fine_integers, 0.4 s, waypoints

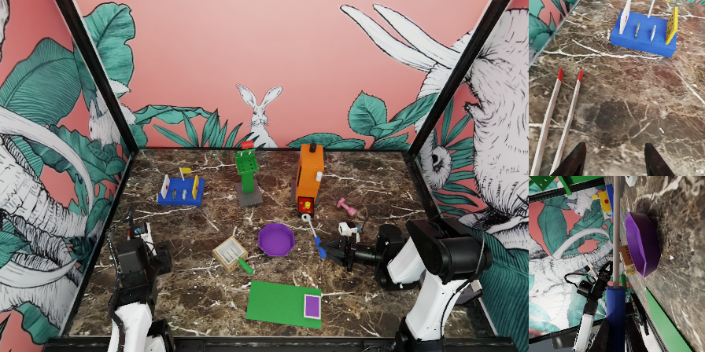R 266 -122 86, 25 96 -13, -26 -6 -96, 15. L 247 362 95, 76 14 -63, 23 -97 6, 53. Camera -129 65 887, 64 -1 -77, 0 -100 2
26618,-12184,8627,-16481,4132,-119,1505,24709,36199,9500,-27742,-3677,-13335,5308

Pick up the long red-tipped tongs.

26621,-12183,8629,-16473,4131,-123,0,21855,44908,8069,-27192,-2900,-12933,5868
